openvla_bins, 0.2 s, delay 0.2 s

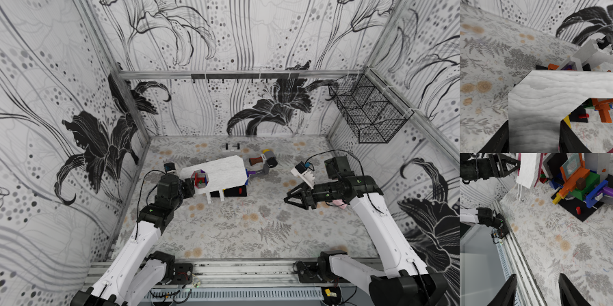R 213 158 694, -82 26 52, 47 -22 85, 47. L -180 123 808, 15 -27 95, 94 -26 -22, 46. Camera 895, -1 -64 -77

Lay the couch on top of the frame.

128 128 128 127 127 129 126 147 129 133 137 131 140 3
